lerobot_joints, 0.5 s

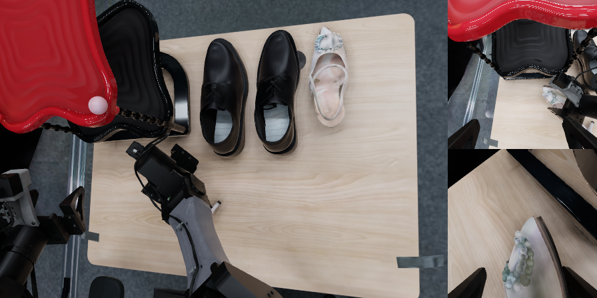R joints 47 123 83 -11 -18 -1, 325 249 50, 17 65 -74, 83 -50 -24, 83. L joints 37 67 79 -58 17 30, 272 329 309, 70 17 -69, 7 -98 -16, 92. Camera 300 -199 867, 9 34 -94, 3 -94 -34
{"right_j1.pos": 47.1, "right_j2.pos": 122.7, "right_j3.pos": 82.9, "right_j4.pos": -11.1, "right_j5.pos": -17.9, "right_j6.pos": -1.0, "right_grip.pos": 91, "left_j1.pos": 37.2, "left_j2.pos": 66.6, "left_j3.pos": 79.4, "left_j4.pos": -58.5, "left_j5.pos": 17.2, "left_j6.pos": 29.8, "left_grip.pos": 100}

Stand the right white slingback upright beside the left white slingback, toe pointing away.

{"right_j1.pos": 47.3, "right_j2.pos": 122.8, "right_j3.pos": 83.4, "right_j4.pos": -10.6, "right_j5.pos": -17.3, "right_j6.pos": -0.2, "right_grip.pos": 91, "left_j1.pos": 37.2, "left_j2.pos": 66.6, "left_j3.pos": 79.4, "left_j4.pos": -58.5, "left_j5.pos": 17.2, "left_j6.pos": 29.8, "left_grip.pos": 100}
